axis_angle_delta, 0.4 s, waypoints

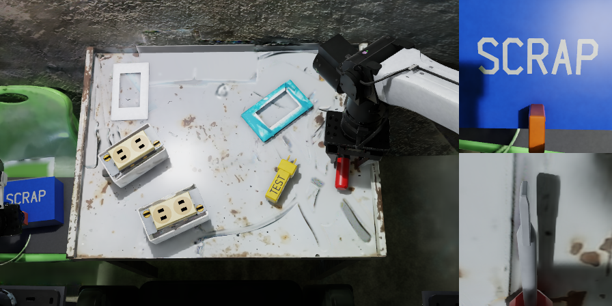R 264 -183 672, -26 3 -97, -15 -99 1, 44. L 208 532 393, 29 3 -96, 12 -99 0, 33. Camera -1 -8 1504, 31 4 -95, 1 -100 -3

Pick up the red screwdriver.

right position: -0.4 0.4 -0.6; rotation: 0.83 0.23 0.50 0.8; gripper: 4.4
left position: 0.0 0.0 0.0; rotation: -0.48 -0.08 0.87 0.3; gripper: 3.4
